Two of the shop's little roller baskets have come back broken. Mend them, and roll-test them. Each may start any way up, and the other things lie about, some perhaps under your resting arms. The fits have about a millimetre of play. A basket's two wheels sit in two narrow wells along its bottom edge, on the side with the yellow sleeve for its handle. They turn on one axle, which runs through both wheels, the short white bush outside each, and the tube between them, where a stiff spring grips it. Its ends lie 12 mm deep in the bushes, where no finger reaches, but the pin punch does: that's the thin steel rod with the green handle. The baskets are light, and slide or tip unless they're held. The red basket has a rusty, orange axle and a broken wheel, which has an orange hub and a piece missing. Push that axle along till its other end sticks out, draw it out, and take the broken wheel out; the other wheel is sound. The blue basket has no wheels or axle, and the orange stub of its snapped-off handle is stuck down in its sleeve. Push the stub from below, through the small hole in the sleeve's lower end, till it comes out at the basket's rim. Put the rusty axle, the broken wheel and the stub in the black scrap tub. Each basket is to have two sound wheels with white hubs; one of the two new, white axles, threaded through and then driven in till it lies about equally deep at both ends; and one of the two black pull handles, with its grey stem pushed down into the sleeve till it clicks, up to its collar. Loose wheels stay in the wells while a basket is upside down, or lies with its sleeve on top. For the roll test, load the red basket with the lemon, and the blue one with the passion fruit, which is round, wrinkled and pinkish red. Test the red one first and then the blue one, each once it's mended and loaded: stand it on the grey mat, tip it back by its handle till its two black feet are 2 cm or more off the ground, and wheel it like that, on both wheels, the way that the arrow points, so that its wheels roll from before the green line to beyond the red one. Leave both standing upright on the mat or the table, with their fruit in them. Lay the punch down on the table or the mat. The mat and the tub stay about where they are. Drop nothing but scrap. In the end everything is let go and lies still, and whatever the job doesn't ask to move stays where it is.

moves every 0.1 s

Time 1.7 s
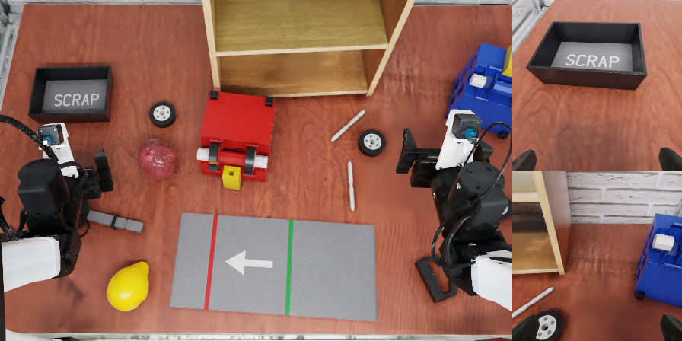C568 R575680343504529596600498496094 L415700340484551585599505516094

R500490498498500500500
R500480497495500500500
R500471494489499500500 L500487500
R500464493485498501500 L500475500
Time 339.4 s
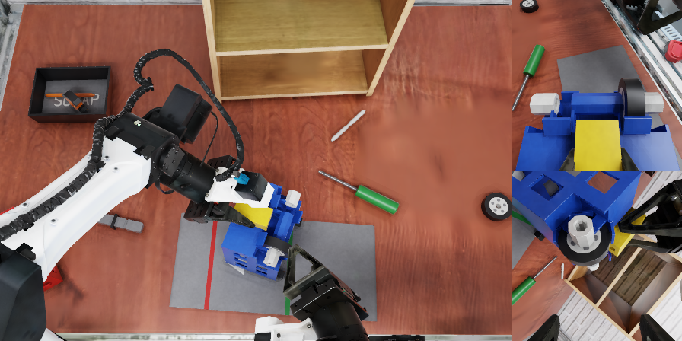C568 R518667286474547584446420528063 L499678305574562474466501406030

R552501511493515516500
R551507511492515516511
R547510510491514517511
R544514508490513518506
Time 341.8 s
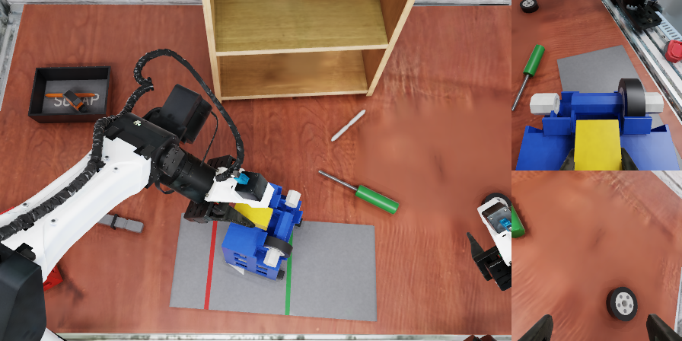C568 R596689306487559580582461543073 L499678305574562474466501406030

R511508509505501515500
R513513509504503517500
R516509511506504516500
R515506510506504515500
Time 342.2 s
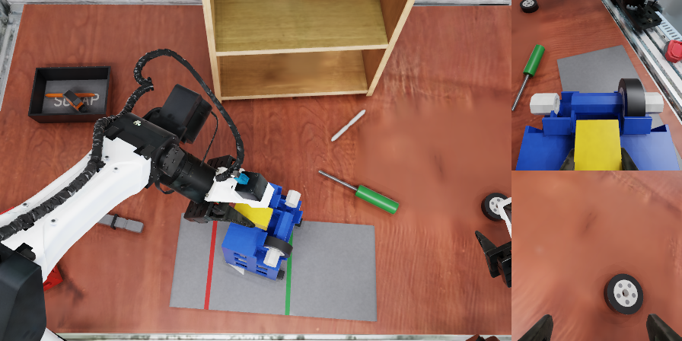C568 R603698307484561578590476537073 L499678305574562474466501406030

R514507510505504515500
R513501511507504512500
R514500512508503512500
R510501510507503512500
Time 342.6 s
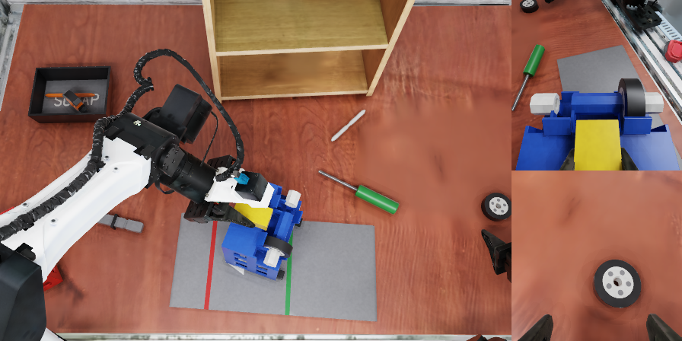C568 R609703309483561577594487531073 L499678305574562474466501406030

R506498508507502510500
R503496507507501509500
R502495506506500509500
R501496505506500510500
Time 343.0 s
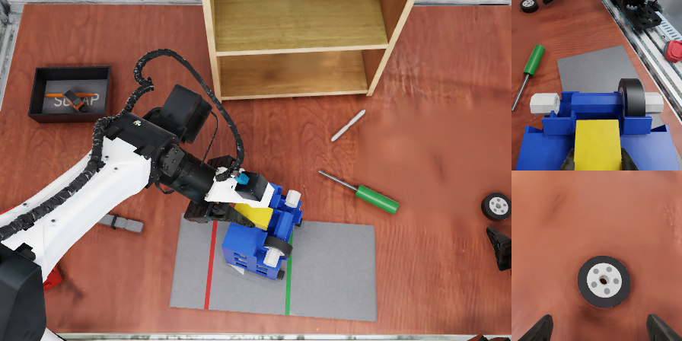C568 R612706310484560578596491527073 L499678305574562474466501406030

R500497504506500510500
R498498503505500510500
R498498503505500510500
R497495503506500508500
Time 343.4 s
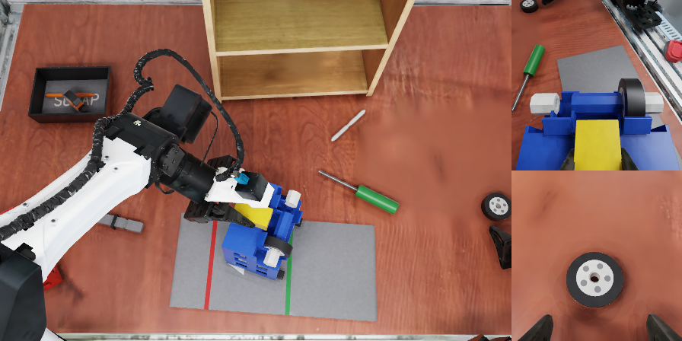C568 R615707311484560578597494525073 L499678305574562474466501406030

R495493503506499507500
R493492502506498507500
R491493501506498507500
R491493501506498507500
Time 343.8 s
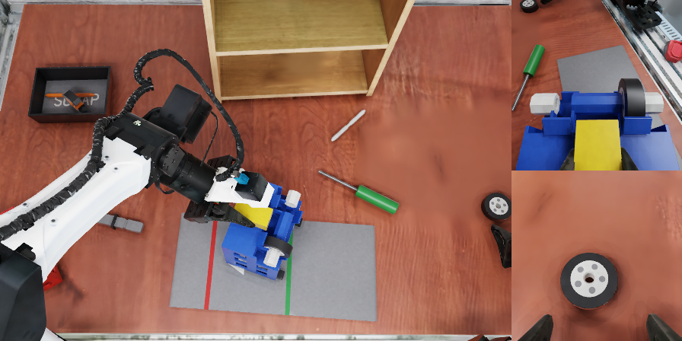C568 R615707311484560579597494524073 L499678305574562474466501406030

R491493501505498507500
R491494500505498507500
R491496500504498506500
R492498500502498504500
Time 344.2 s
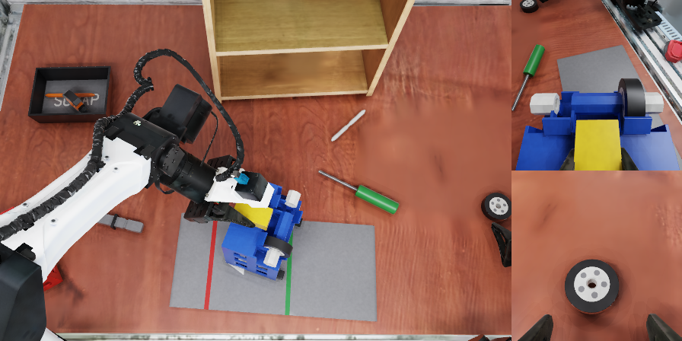C568 R615706312481556581597497524073 L499678305574562474466501406030

R494499499501499503500
R495501499
R496502499
R497502498
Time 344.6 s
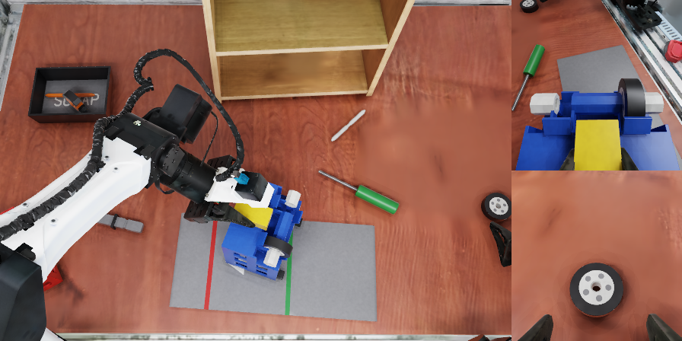C568 R614705312480554581597499525073 L499678305574562474466501406030

R498502498
hold
hold
hold
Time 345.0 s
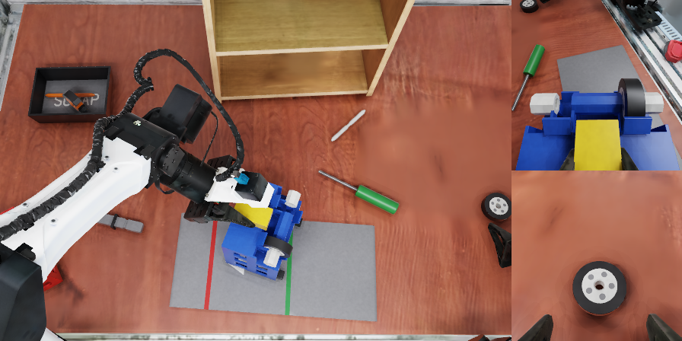C568 R613706311479555581597500525073 L499678305574562474466501406030

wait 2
R500501503
R500502505
R500503507
R500505509
R500506509
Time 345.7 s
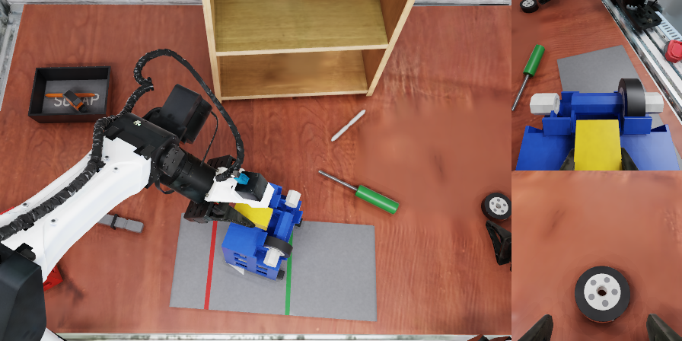C568 R612706313478554581597501526073 L499678305574562474466501406030

R501507509
R503506510
R503506510
R504506510499501497500
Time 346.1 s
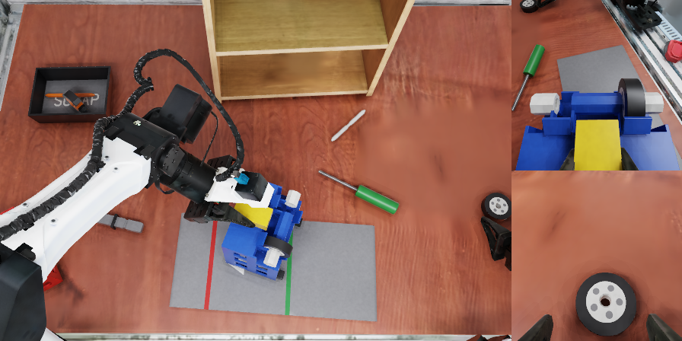C568 R611707315477554581597501526073 L499678305574562474466501406030

R504506510499501497500
R504506511499502497500
R504506512500502497500
R505504510500502497500
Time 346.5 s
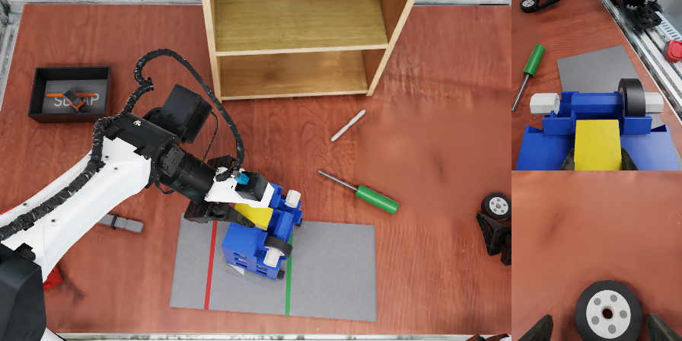C568 R610709318477554581596502526073 L499678305574562474466501406030

R505504509500502497500
R505504509500502497500
R504504508500502497500
R505503506500502497500
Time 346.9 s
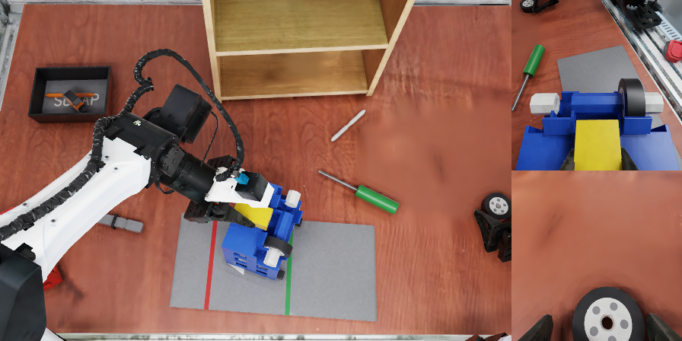C568 R610710319477554581597502526073 L499678305574562474466501406030

R506502505500502497500
R505502504500501497500
R505502503499501497500
R505502503499501497500
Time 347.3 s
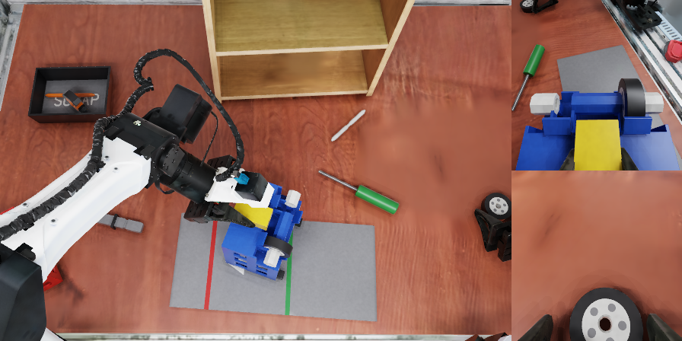C568 R610710319478554581597502526073 L499678305574562474466501406030

R504501503
R504500503
R503499503
R503499502
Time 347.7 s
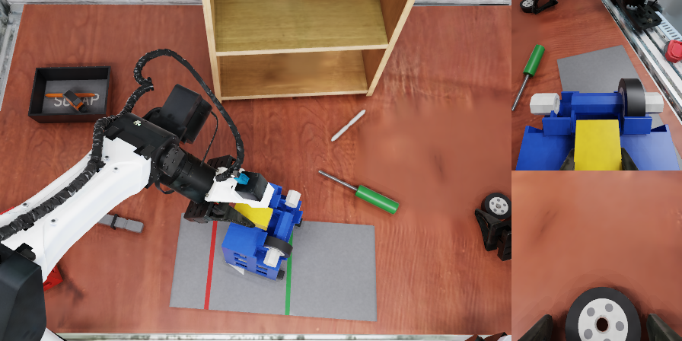C568 R611711320479556581597500525073 L499678305574562474466501406030

R502498502
R502498502
R502498502
R501498501
hold
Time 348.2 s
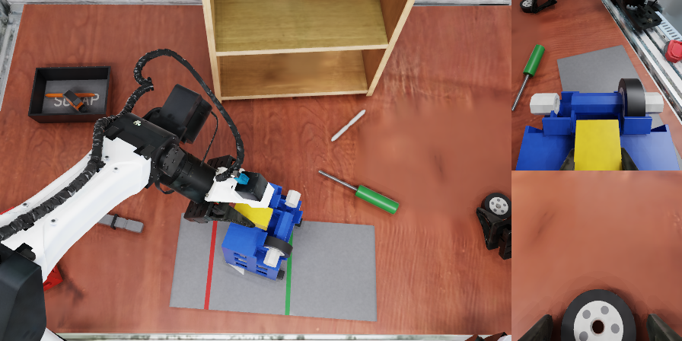C568 R611710320480555581597499525073 L499678305574562474466501406030

hold
hold
R499500500500500500460
R499500500500500500460
R499500500500500500460
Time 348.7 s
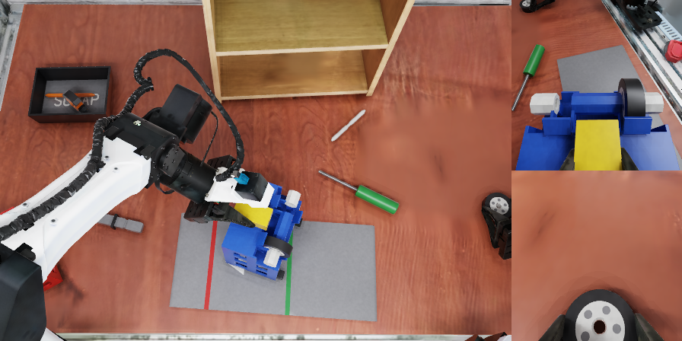C568 R611710320480555581597499525051 L499678305574562474466501406030

R500500500500500500460
R500500500500500500460
R500500500500500500460
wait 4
R499487500
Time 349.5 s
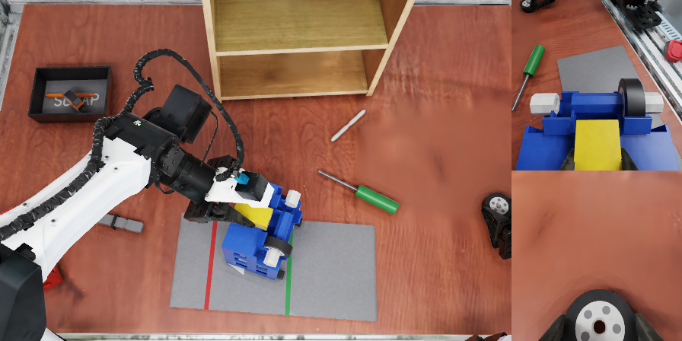C568 R611710320480555581597500525051 L499678305574562474466501406030

R498474500
R485468498495500503490
R473468496490500506490
R468480492486500509490
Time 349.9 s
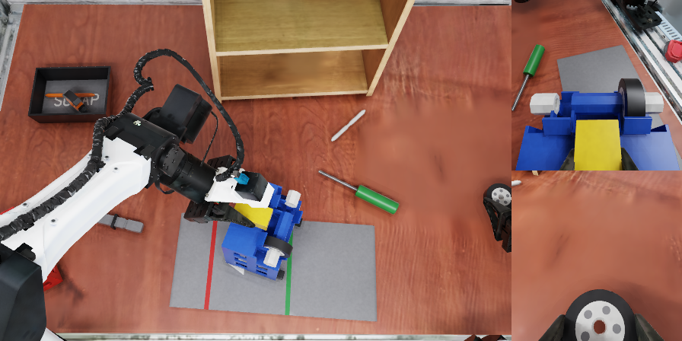C568 R606700321478557580596499527051 L499678305574562474466501406030

R464490487481502513490
R463493485478503514490
R467493486480503512490
R467489486481503511490
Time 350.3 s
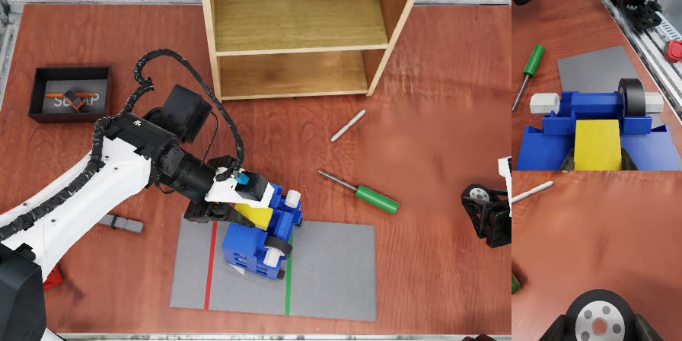C568 R595696319471566569595514527051 L499678305574562474466501406030

R466489486480504511490
R468489487482503510490
R468487487482504510490
R467486486480504510490
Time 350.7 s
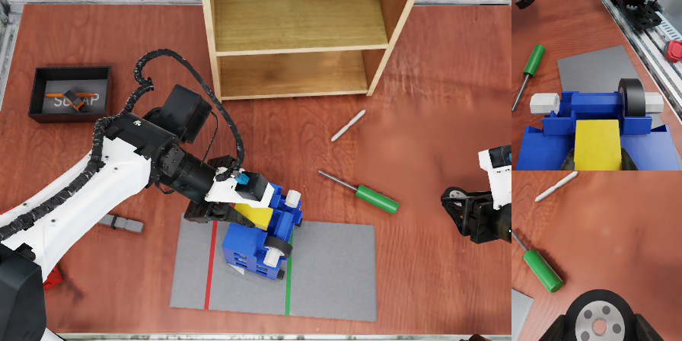C568 R583692317464574557593527524051 L499678305574562474466501406030

R469487487482504509490
R468485487482504509490
R467485486481504510490
R470485488483504509490
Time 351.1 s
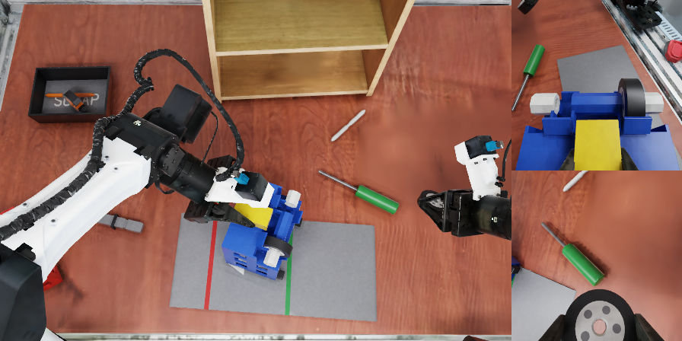C568 R572688315456579543590539519051 L499678305574562474466501406030

R469483488483504509490
R467485487481504509490
R470487488482503508490
R468487488481503509490
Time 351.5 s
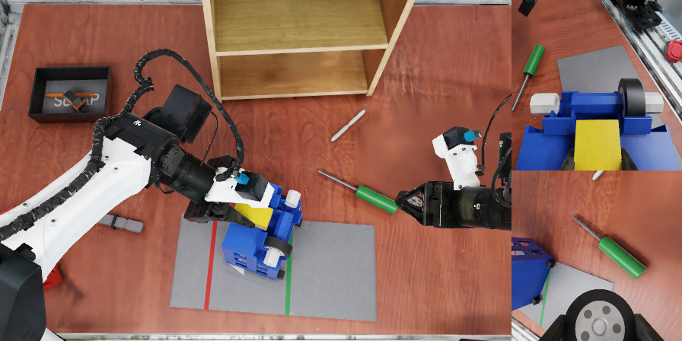C568 R561683313450581532586549512051 L499678305574562474466501406030

R466486487480504510490
R468487488482503509490
R466484488482503510490
R464483488481502511490
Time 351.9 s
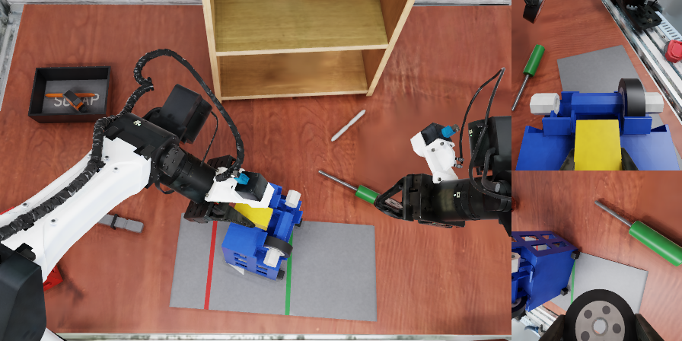C568 R551679310445581519583556502051 L499678305574562474466501406030

R466483489483502511490
R464482489482502512490
R462480488480502512490
R465481489482501511490
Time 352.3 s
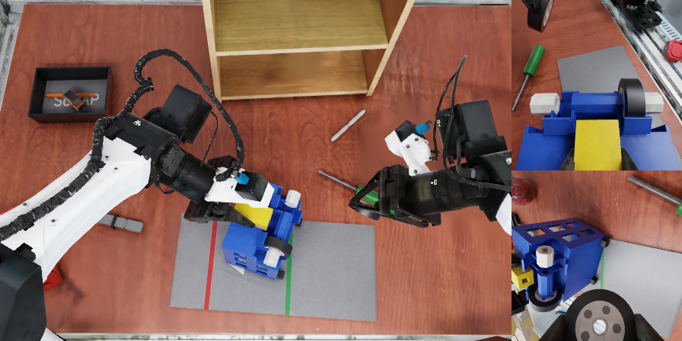C568 R539675308438578507578562493051 L499678305574562474466501406030

R465481489483501511490
R469483488483501511490
R470483489484501510490
R474485492486501509490
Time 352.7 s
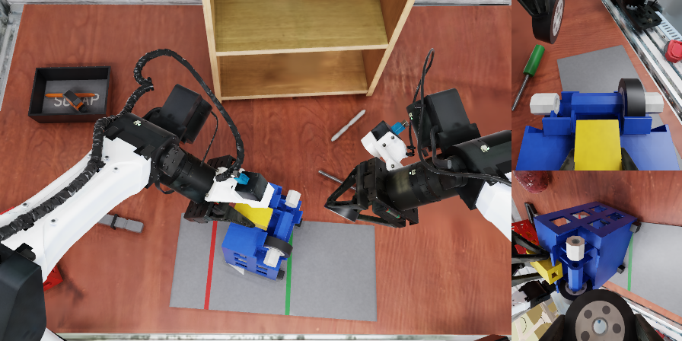C568 R530671306432574496573566483051 L499678305574562474466501406030

R479491495490501507490
R483496497493500506490
R486499500495500505490 L500501500
R487500502497500505490
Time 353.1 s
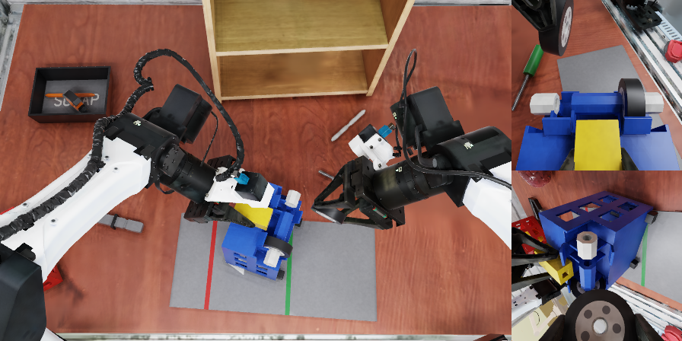C568 R526672305430571492571567478051 L499678305574562474466501406030

R488500502498499504490 L499501500
R488501501499499504490
R489502501498499504490
R491502501499499504490
